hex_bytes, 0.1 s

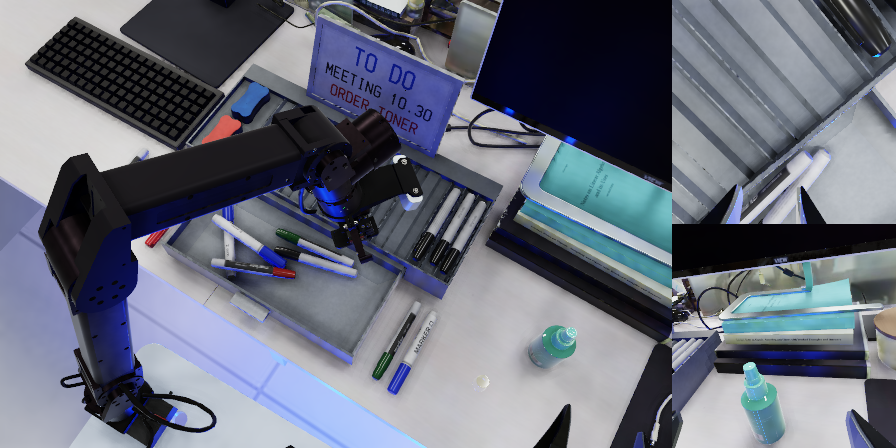R 305 702 79, 30 8 95, 94 17 -31, 88. L 26 763 367, 21 97 7, 29 1 -96, 29. Camera 867, 0 90 43, 100 0 0

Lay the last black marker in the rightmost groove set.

8008008008008008000007697FE7FD7CD7E38D4AB3
